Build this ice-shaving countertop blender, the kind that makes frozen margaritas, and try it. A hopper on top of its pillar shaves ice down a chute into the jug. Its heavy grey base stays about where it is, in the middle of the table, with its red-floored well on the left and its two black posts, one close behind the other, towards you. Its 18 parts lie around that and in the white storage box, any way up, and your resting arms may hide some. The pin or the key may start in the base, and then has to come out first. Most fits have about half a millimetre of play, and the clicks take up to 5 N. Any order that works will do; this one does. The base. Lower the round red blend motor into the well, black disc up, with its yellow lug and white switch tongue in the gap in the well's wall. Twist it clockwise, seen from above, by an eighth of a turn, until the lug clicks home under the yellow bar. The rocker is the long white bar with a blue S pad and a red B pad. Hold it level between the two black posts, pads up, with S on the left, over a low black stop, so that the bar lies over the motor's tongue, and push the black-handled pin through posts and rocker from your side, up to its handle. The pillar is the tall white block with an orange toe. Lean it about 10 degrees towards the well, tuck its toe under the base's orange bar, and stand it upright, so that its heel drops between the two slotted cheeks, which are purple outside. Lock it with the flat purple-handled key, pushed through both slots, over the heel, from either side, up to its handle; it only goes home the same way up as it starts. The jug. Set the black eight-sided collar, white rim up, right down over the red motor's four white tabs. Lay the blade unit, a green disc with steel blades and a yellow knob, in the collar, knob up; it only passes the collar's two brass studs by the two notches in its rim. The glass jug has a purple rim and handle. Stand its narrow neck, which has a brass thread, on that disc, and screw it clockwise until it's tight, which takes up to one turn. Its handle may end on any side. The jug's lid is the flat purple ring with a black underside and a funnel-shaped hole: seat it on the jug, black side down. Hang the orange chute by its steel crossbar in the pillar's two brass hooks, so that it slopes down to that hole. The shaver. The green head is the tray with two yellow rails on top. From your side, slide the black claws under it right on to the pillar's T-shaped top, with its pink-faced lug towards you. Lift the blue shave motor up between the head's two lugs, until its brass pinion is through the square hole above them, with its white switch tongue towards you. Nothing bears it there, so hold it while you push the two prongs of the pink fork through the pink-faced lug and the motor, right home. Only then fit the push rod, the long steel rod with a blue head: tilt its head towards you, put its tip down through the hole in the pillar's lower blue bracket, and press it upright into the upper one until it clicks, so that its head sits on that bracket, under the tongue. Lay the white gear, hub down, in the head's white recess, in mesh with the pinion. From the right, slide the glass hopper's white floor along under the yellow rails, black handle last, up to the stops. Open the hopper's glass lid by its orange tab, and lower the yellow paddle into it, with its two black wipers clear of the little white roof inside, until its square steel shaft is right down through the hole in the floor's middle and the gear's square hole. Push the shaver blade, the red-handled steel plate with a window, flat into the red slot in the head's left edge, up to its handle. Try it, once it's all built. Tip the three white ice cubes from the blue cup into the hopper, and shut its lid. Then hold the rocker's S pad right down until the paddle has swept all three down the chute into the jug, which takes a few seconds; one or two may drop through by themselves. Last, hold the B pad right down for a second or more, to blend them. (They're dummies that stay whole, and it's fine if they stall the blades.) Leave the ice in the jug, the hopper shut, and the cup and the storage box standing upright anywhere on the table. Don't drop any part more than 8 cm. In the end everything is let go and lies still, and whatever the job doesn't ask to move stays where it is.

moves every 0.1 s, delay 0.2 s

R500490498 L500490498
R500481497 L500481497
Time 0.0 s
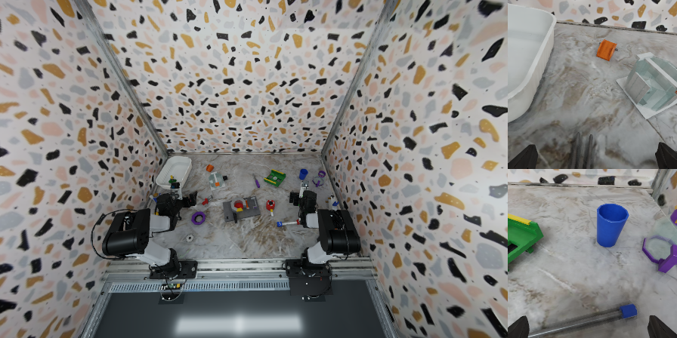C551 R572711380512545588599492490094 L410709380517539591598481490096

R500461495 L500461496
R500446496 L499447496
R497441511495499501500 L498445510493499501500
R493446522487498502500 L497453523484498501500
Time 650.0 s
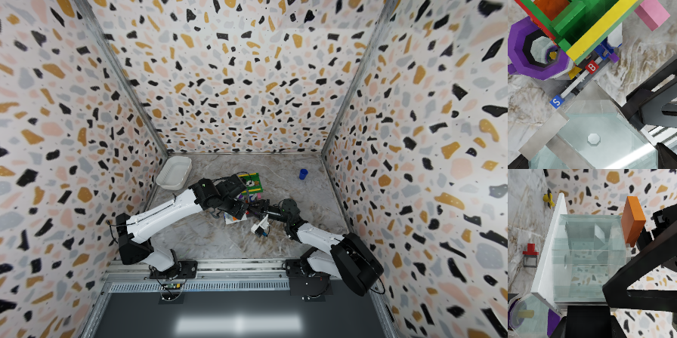C551 R495674340404503526498400503032 L482671338521593531586497449093

R501494499 L499503499
R501494499 L499503499
R501494499 L499503499
R501494499 L499503499
R501494499 L499503499
R501495499 L499503499
R500496500 L499503500
R500497500 L498503500
R500497500 L498503500
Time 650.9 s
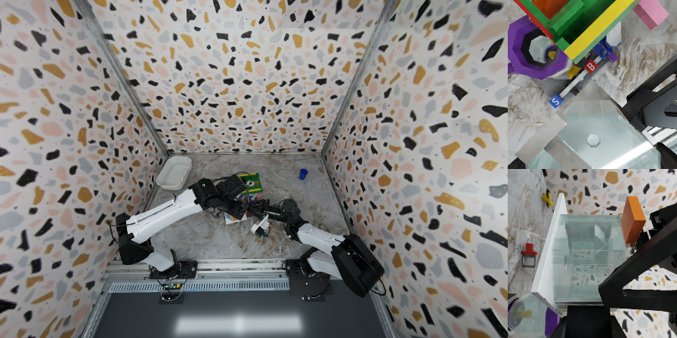C551 R495673339404502526498400502032 L482671337522593530586497449093

R500497500 L498503500
R500498500 L498503500
R500497500 L498503500
R500497500 L498503500
R500497500 L498503500
R500497500 L498503500
R500497500 L498503500
R500498500 L498503500
R500498500 L498502500
R500497500 L499502500
R500498500 L499502500
R500498500 L499502500
R500498500
R500497500 L500502501
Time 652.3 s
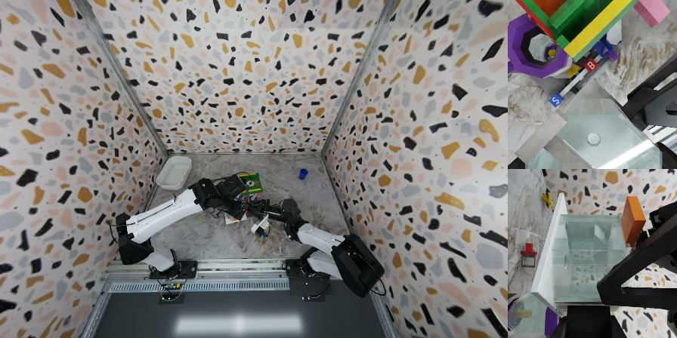C551 R495673339404502527498400502032 L482672337521593530586497449093

R500498500
R500498500 L498494498
R500498500 L496487495
R500508499497499498490 L495479493
R501518497494498495490 L495475492
R503528495488495494490 L494474492
R505536493484493492490 L494474493
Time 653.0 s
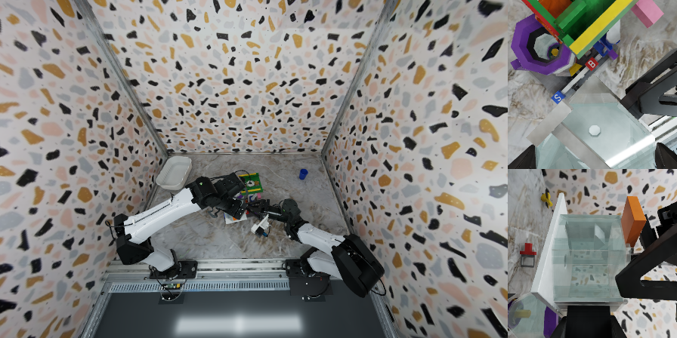C551 R495673339404502527498400502032 L481667336522593530586497449093

R507536490479489495490 L494472496
R510533488475487498490 L495471497499499502500
R511524483474483501490 L484479506498497496500
R512515478475479504490 L472488514496494490500
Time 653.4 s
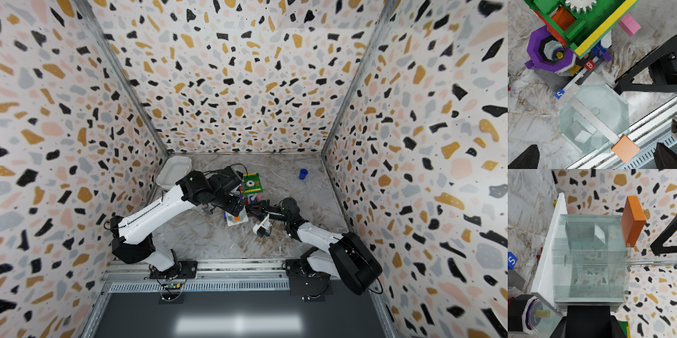C551 R497678340403508522494401512032 L481656335524592531586495449093

R511504472483475506490 L471499520497492484500
R509495468489472507490 L481499522500494478500
R505487465500473507490 L500501521505497474500
R501482466508475507490 L513502525508498472500
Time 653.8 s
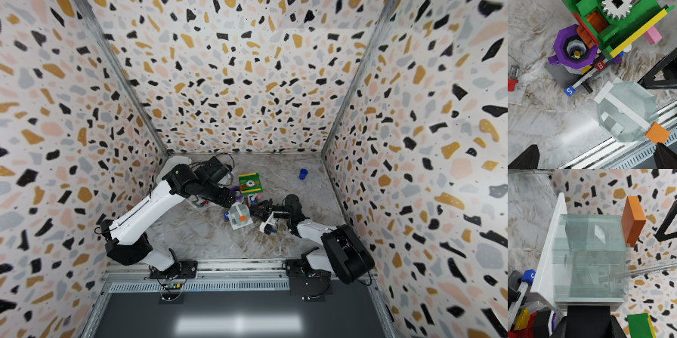C551 R500681338400506507496404529032 L471654340527591530590487458093

R498481470513479506490 L527509526509498472500
R496482475515483505490 L538511527510498472500
R497490481510488503490 L536503523509499476500
R497491482512490504490 L532502521508499481500
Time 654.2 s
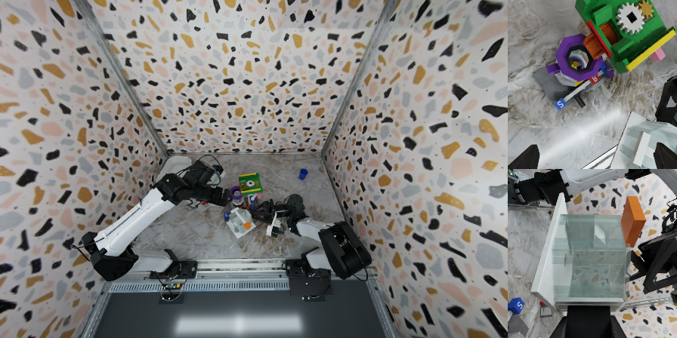C551 R500673330401498486499402518032 L470662344543584533588469463093

R496488482515491505490 L528503519508499484500
R495484481518490506490 L523510516506499488500
R495482481519491507490 L520513514505500491500
R496481481520492508490 L516502511505500492500
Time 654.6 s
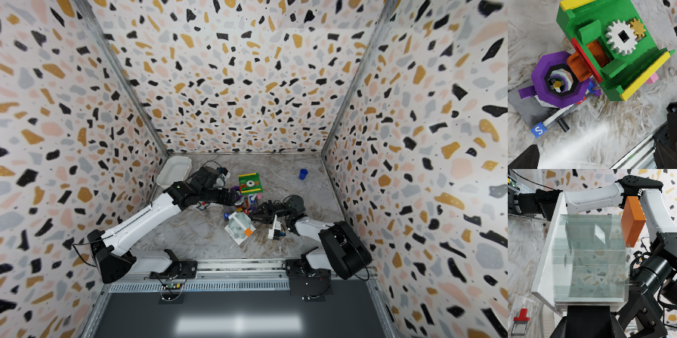C551 R498668325403495474505400501032 L477669349553576537584459463093

R496481481520493509490 L513497509505501494500
R497478482520495510490 L511495506503501495500
R497475484519496510490 L509497504502501496500
R499469485518498511490 L508499503501501497500
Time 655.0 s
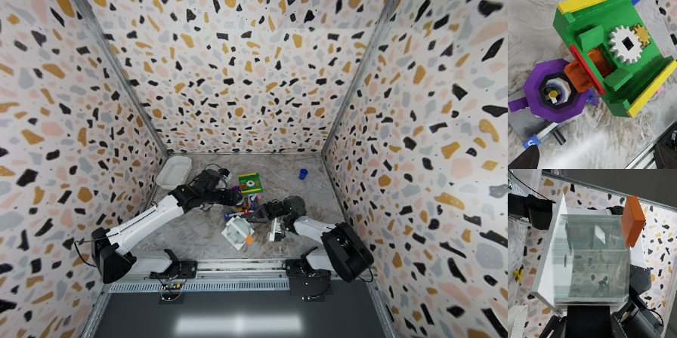C551 R497660318407493464516404478032 L480672351556573540582457463093

R500465487517499512490 L507499502
R499477494510501508490 L507500502
R500476502504503505490 L507500502
R500472508499505503490 L507499502
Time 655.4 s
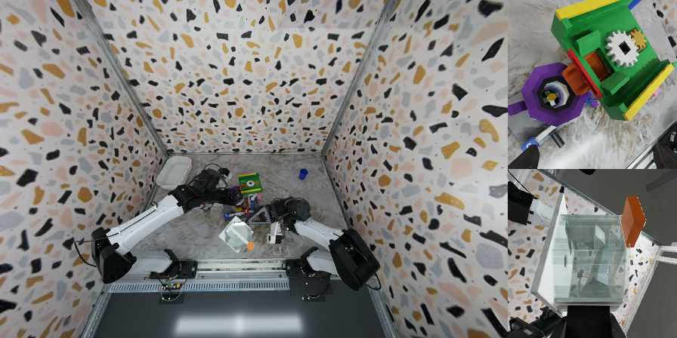C551 R497648312410490457530416455032 L480671352556572540582456463093

R501463511497506503490 L507500502
R502461518491508501490 L507500502
R502464526484510499490 L507499502
R502465532479511498490 L507499502
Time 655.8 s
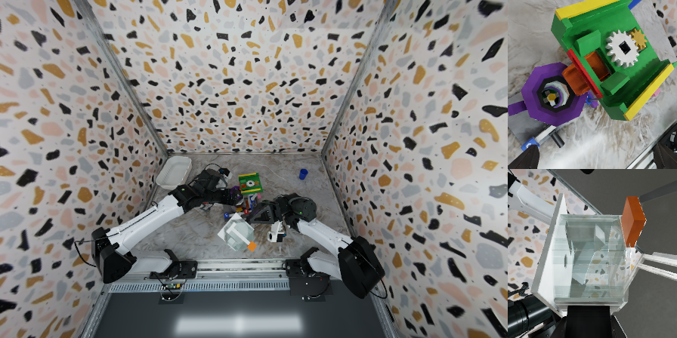C551 R499636309411489456537425445032 L480671352556572540582456463093

R499478529479509498490 L507499502
R497474529482511503490 L507499502
R496469531486513508490 L507499502
R496469530488513509490 L506499501
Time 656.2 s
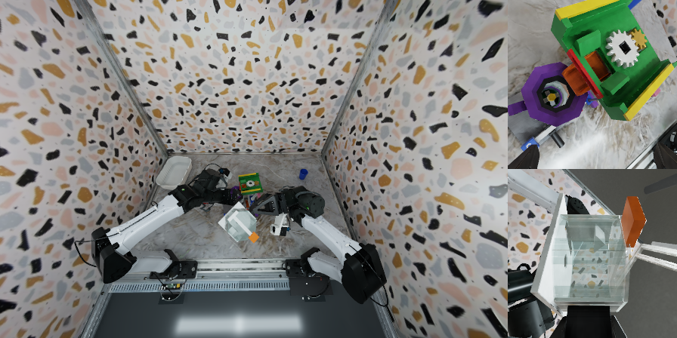C551 R501625313409487462534424444032 L480672352557572540582456463093

R495470530493515513490 L504499500
R494474529497516515490
R495475529500518518490
R495473528503519519490
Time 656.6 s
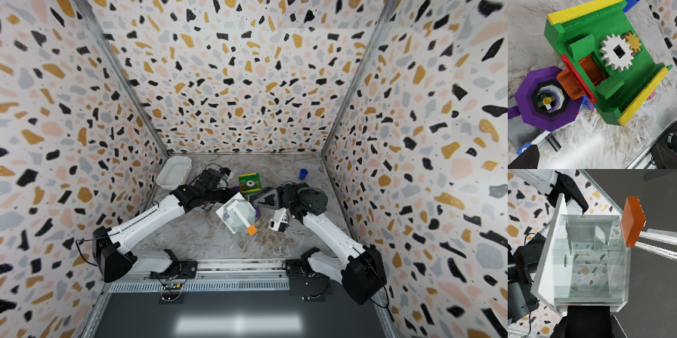C551 R502617315408479468537428441032 L482671352558571540581455462093

R497472526504520520490
R499471526504521520490
R503471527504523520490
R506472529503524519490
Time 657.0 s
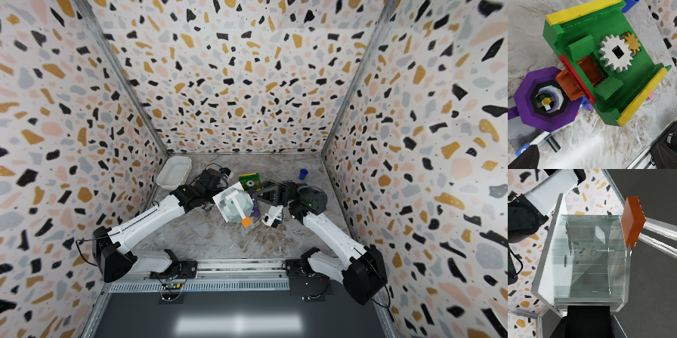C551 R501610318409467476540441430032 L482671352558571540581455462093

R508474536501527517490
R510477542499529515490
R507491553494526507490
R504506561489522499490
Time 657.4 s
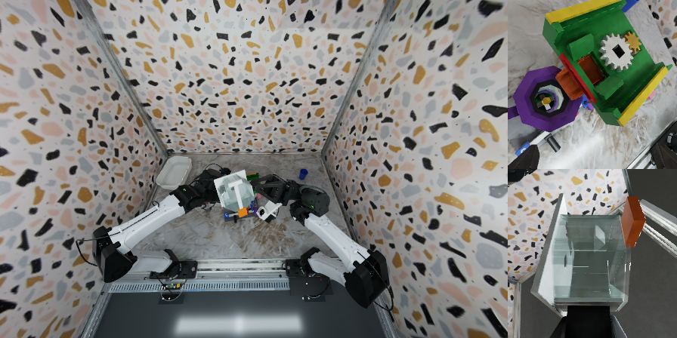C551 R503602320413453487536456418032 L482671352558571540581455462093

R501516565485518494490
R499526565481513491490
R498532561479509489490
R499534554480506489490
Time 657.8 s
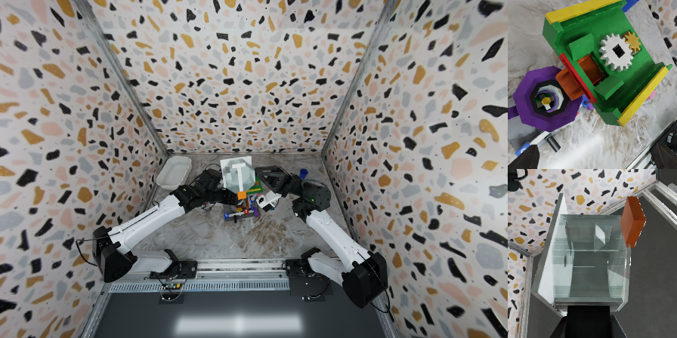C551 R505601332412452503521455413032 L482671352558571540581455462093

R501537548480503488490
R503539545479501488490
R504537541479500489490
R507538540478499490490
